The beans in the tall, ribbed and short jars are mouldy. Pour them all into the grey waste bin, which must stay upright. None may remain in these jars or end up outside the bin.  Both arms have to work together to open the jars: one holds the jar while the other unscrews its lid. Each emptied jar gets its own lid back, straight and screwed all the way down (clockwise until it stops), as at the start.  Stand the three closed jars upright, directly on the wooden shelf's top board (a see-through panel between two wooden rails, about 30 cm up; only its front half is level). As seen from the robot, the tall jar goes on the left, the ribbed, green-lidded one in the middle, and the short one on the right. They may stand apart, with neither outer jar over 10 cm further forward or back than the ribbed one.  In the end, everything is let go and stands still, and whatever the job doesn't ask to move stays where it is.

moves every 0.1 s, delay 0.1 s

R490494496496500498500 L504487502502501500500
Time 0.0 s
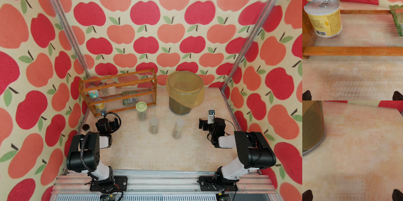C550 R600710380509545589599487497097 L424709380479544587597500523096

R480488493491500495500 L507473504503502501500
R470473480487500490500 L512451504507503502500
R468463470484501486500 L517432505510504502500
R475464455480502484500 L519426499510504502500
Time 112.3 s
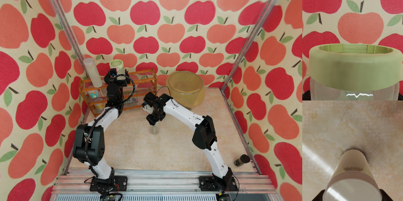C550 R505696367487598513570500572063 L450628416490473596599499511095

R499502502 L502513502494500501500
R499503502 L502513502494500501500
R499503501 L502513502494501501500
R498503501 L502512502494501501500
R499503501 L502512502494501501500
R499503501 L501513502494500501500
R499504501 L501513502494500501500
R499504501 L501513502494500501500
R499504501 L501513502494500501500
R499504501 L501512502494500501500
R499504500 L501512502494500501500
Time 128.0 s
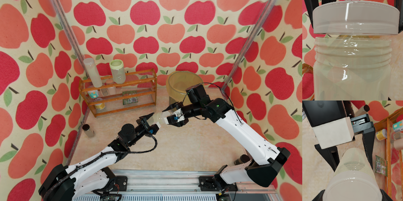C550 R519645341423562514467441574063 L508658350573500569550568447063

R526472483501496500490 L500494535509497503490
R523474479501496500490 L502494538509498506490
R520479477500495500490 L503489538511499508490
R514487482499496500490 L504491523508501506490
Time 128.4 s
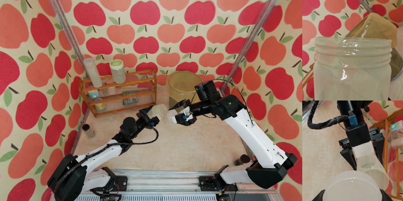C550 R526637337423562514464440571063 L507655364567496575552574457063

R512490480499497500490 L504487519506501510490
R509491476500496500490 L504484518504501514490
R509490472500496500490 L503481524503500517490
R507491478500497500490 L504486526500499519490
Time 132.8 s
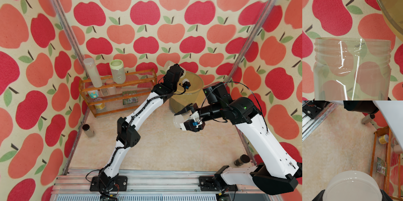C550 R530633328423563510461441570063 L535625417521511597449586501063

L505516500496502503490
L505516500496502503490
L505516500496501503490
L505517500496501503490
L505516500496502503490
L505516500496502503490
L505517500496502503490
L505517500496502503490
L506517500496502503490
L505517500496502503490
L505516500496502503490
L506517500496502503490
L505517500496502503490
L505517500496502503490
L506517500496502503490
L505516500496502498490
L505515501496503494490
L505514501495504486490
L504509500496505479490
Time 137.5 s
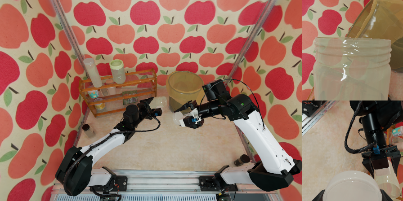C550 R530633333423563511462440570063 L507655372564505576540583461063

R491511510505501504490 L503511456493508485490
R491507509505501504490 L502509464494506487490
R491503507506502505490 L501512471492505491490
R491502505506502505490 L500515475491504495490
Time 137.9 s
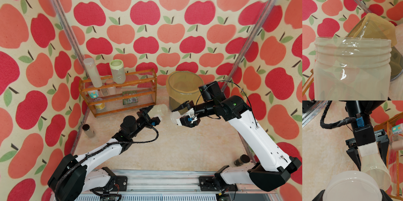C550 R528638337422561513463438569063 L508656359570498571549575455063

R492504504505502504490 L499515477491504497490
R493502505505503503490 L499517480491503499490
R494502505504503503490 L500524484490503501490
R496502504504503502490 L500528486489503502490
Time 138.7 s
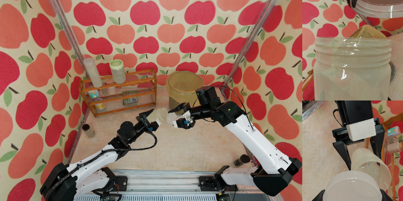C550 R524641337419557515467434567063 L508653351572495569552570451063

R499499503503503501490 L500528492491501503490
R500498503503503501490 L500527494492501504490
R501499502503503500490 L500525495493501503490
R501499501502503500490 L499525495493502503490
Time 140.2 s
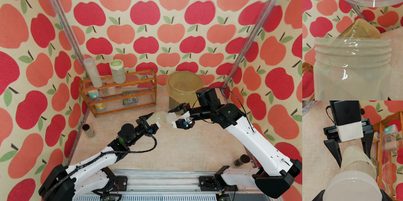C550 R524641338419556519469432567063 L508659350572502569550567446063

L501502497
L501502498
L501502498
L501502498
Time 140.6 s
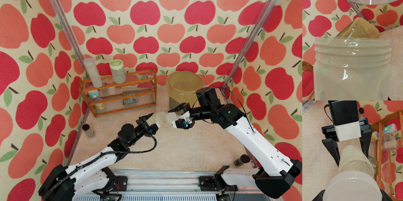C550 R524642338419556520469432566063 L508660350572502569550567445063

L502502497
L502502497
L501501498
L501501498
L501501498
R494508501504501504490
R489515502508503508490
R487515504508504508490
R486503510509504508490
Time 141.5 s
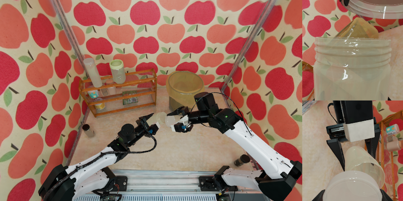C550 R523648336418554520470431566063 L508660349573503568550567445063

R486492515508504507490
R488495514506503505490
R489495514503502503490
R489497515502502502490
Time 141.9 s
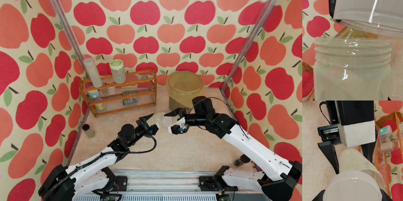C550 R519648338416548525476425562063 L508660349573503568549567444063

R490496516500501500490
R490491515
R492490514498500498490 L500496500
R494492511495500496490 L500496500
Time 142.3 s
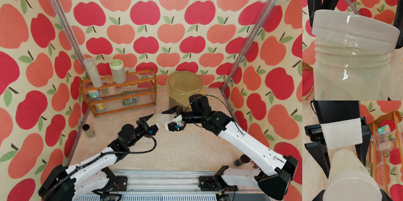C550 R516649342416549525475426563063 L508661349573504569550566444063

R495494509492499494490 L501497499
R495497507491498493490 L503497498
R496500505490498493490 L504498498
R496503503489498494490 L504499497
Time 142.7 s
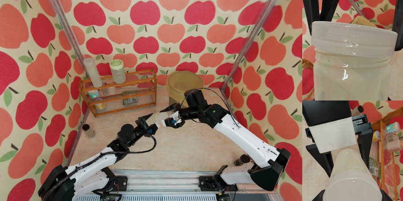C550 R514648343420557519470435570063 L507660350572503570551566445063

R497504501490500496490 L504500497
R498505500491502499490 L504499497
R499504499491505502490 L504499497
R499504500491508504490 L504499497
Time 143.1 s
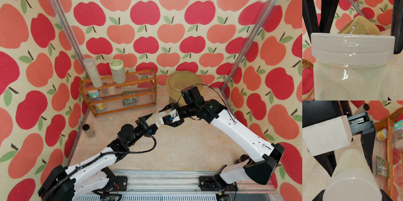C550 R514649343422561515468442575063 L507660350572503570551566445063

R499504500493506503490 L504498497
R499502501495504502490 L504496498
R499501501497502501490 L503495498
L503495498
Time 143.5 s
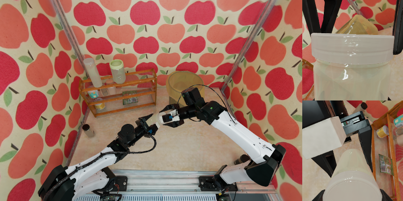C550 R514650343422560515474446580063 L507661349572504569550566444063

L503495498
L503495498
L503495498
L503495498
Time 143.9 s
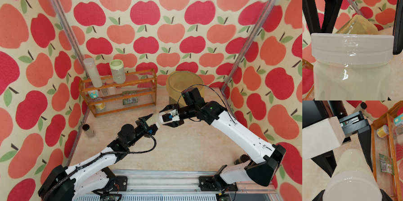C550 R514650343422560515475447581063 L507661349572504569550566444063

L503495499
L503495499
L503496499
L503496499
L503495499
L503496499
L503495499
R499501500496504502490 L503496499
R500502499492508504490 L503495499
R499501500490511505490 L503495499
R499501500488512504490 L503495499
R499500500488512504490 L503494499
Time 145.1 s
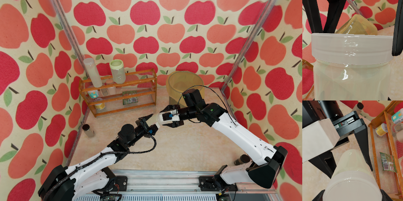C550 R514650343420558517483451586063 L507662349572505569549567444063

R499500500488513504490 L503494499
R499500500488513504490 L503494499
R499500500488513504490 L503494499
R499500500488513504490 L503494499
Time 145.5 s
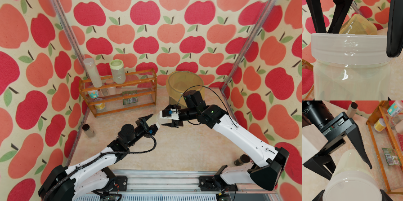C550 R514650343420556520496461592063 L507662349572505569549567444063

R499500500488513504490 L503494499
R500498499486515505490 L502494499
R501497499484518506490 L502494499
R502496499483519507490 L502494499
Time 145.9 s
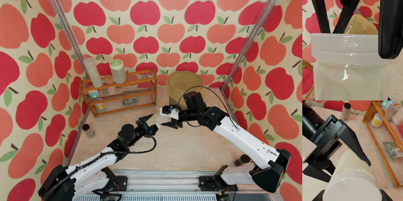C550 R514650343420555524510473596063 L507662349572505569549567444063

R503495499482520507490 L502494499
R504495499481521507490 L501495500
R504495499481521508490 L501495500
R504496499481521508490 L500497501
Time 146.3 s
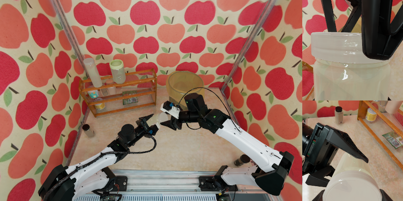C550 R514649343421554529529491595063 L508661349573504568549567444063

R505495499481522508490 L500497501
R504495500480522508490 L499497502
R504495500480522509490 L499497502
R503496500480522509490 L499497502
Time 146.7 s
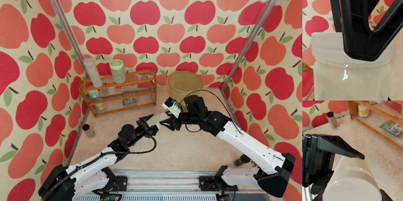C550 R515649342424555535547510588063 L508661349574503567549567444063

R503495500481522509490 L499497502
R503495500484519508490 L498497502
R503495500486516507490 L498497502
R503495499489513505490 L498497502
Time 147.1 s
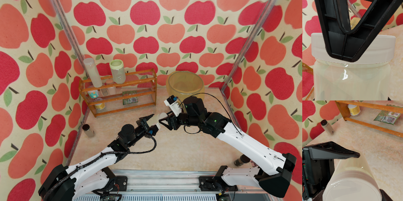C550 R515649343427555539561529574063 L508661349574503567549567443063

R503495499491511504490 L498497502
R503495499492511504490 L498497502
R503495499492510503490 L499497502
R503495499492510503490 L499497502
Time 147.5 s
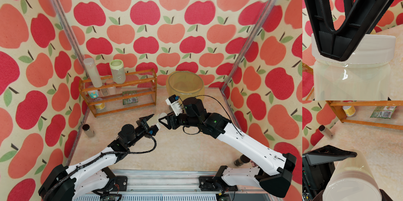C550 R515649343429556542567537564063 L508661349574504567548567443063

R500500500500500500490 L498497503
R500500500500500500490 L497495503502497499490
L497495504502497500490
L497495504502497500490
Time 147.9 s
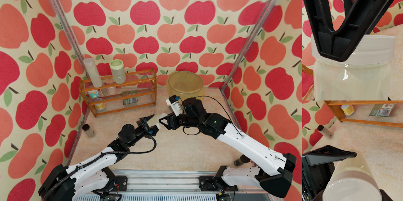C550 R515650342430557542568538563063 L509662348575504566548566442063

R500499500499501501534 L497495504502497500490
R500499500498503501534 L497495504502497500490
R504495499497504502523 L497496504501497500490
R507490498497505502500 L496503504499496501490
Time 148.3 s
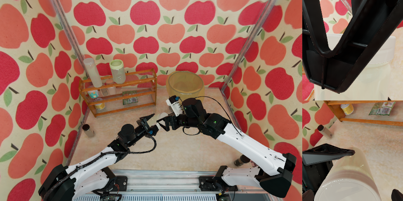C550 R515650342429557542568540561095 L509659348575501566548567444063

R513484496497505501500 L496507504498497502490
R520477493498504501500 L496508503498497502490
R528464489499504502500 L496508504498497502490
R534456487500504502500 L496508504498497502490
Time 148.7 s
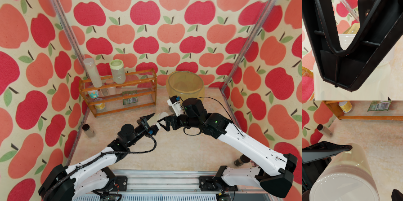C550 R517649341430559541570543557095 L509658348575500566549567444063

R537453487501503501500 L495503511497494500490
R537457486502501500500 L494498517496492499490
R537463486 L493494524496489497490
R530474487502499497500 L493497522495490498490
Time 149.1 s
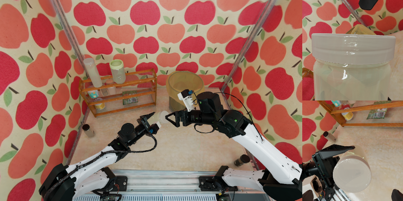C550 R526635338429556544570545555095 L510656349574498567550567446063

R520484489502498496500 L490496528494487496490
R512494491501498496500 L488492536493484493490
R509497494501499497500 L486486543493482491490
R508495497 L484484546493481489490
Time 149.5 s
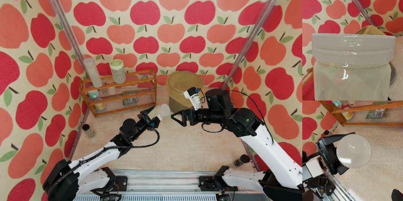C550 R530631336430557543570545555095 L510650356568495573558564450063

R507493498503500499500 L481483546493480488490
R507492498503500499500 L481485543493480488490
R507492499503500499500 L480487543494481488490
R507492499503500499500 L479487544494481487490
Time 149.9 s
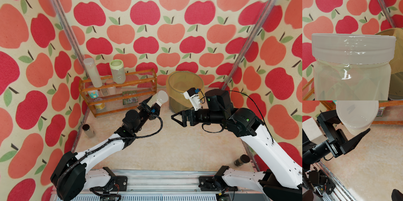C550 R530632336430558542570545555095 L508641369556489582572556458063

R507492499503500499500 L479490541494482488490
R506492499503500499500 L478490541494482487490
R506492499503500499500 L477490542495482486490
R506491499503500499500 L477493539495483487490
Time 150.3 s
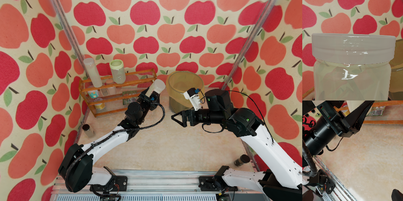C550 R530632336430558542570545555095 L505633380542483589583545469063

R506491499503500499500 L476495540495483486490
R506491499504500499500 L474495540495482485490
R506492500504500499500 L476498536496484486490
R506492500503500499500 L474500538496483485490
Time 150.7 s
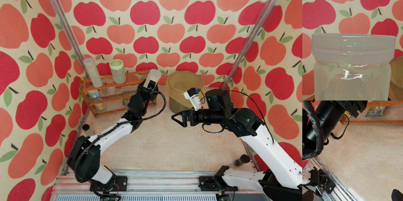C550 R530632336430558542570545555095 L501626391527478594592533481063

R506492500503500499500 L472501540496483484490
R506492500503500500500 L475503535496485487490
R506492500503500500500 L473505537497485486490
R506492500503501499500 L472506539497485484490
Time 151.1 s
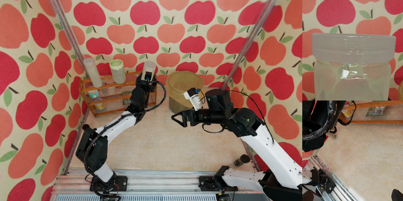C550 R530632336430558542570545555095 L496621401512473596598519493063

R506492500504501499500 L475508535497487486490
R506492500504501499500 L476517535497489489490
R506492500504501499500 L478522532496491491490
R506492500504501499500 L480523533496492492490
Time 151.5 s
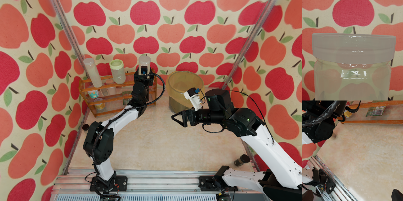C550 R530632336430558542570545555095 L490619411499470595600506503063

R506492500504501499500 L482524530496493494490
R505492499503500500500 L485521523496494495490
R505493499 L488521519496495497490
R504496499 L489521517495496498490
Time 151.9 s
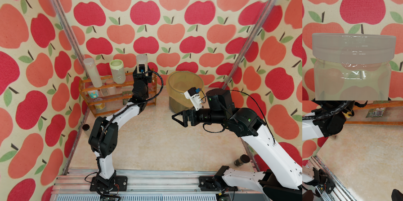C550 R531631335430557542570544557095 L487621418493469595600500507063

R503498500 L490523517495497499490
R503498501 L490524517494497500490
R503498501 L491525517494498500490
R503498501 L493525517494498501490
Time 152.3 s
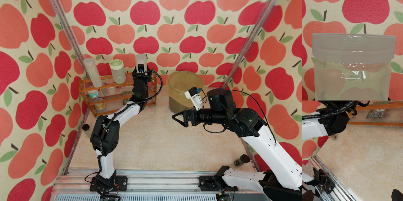C550 R531630335430557543570543557095 L486622420491468594600498509063

R502498500 L493524516494499501490
R502499500 L494522514495499501490
R502499500 L495520512495499501490
L496518510495499501490
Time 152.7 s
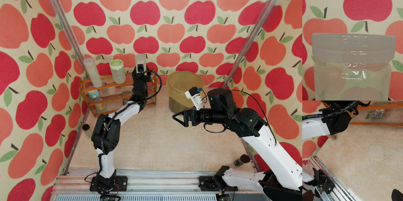C550 R531630335430557543570543557095 L485624422491469594600498509063

L496518509494499501490
L496519509494499501490
L496519509494499501490
L496519509494499501490
L496519509494499501490
L496519509494499501490
L497519509494499501490
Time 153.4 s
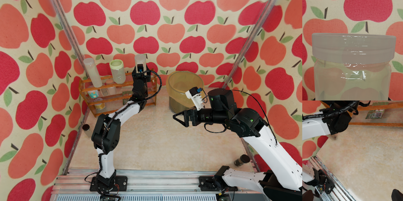C550 R532630335430557543570543557095 L485624422490468594600497509063

L498517508494499502490
L499512505496500502490
L500507502497500501490
L500505501
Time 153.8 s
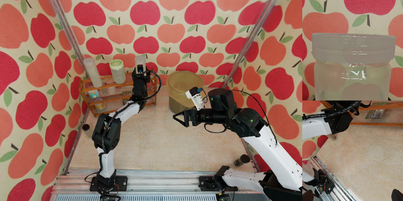C550 R532630335430557543570543557095 L484627424490471595600498510063

L500505501
L499505501
L499504501
L499504501
L499503501
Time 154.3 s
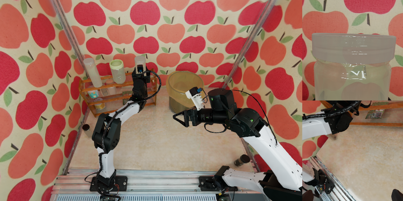C550 R532630335430557543570543557095 L485628424490472596600499510063

L499503501
L499503501
L499503501
L499503501
L499503501
L500502500
L500502500
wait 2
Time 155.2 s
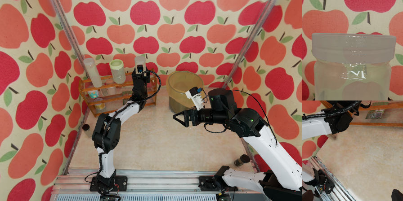C550 R532630335430557543570543557095 L484628424490473596600499510063

hold
L500507500
L500512501499500500490
L500516501
L500516501498500500490
L500515501
L500512501
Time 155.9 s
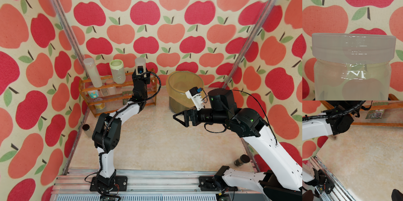C550 R532630335430557543570543557095 L484631425491475596600500510063

L500513501
L500514501499499499490
L499514501
L499510500
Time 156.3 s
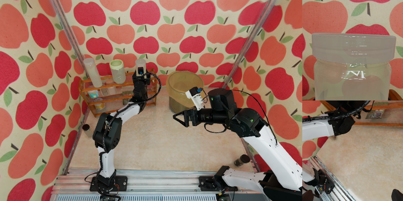C550 R532630335430557543570543557095 L485634425491476597600500510063

L499508499
L499507499
L499507500
L499507500
